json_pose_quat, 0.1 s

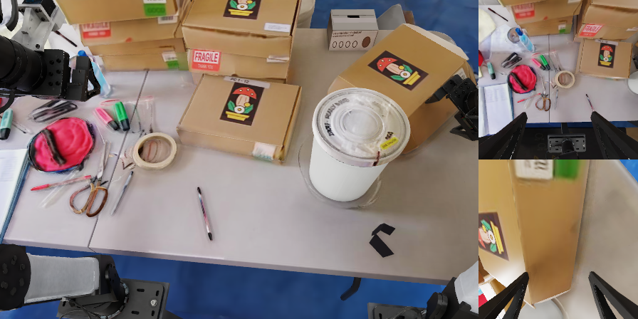R 461 -386 72, 39 24 -89, -58 -68 -44, 89. L 278 343 322, 48 -1 -88, -2 -100 0, 94. Camera -75 0 718, 51 10 -86, 10 -99 -6
{"right": {"position": [0.461, -0.386, 0.072], "rotation": [0.188, -0.907, 0.350, -0.141], "gripper": 0.089}, "left": {"position": [0.278, 0.343, 0.322], "rotation": [0.004, 0.969, -0.007, 0.249], "gripper": 0.094}}

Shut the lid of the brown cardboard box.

{"right": {"position": [0.427, -0.412, 0.124], "rotation": [0.160, -0.910, 0.359, -0.132]}, "left": {"gripper": 0.095}}
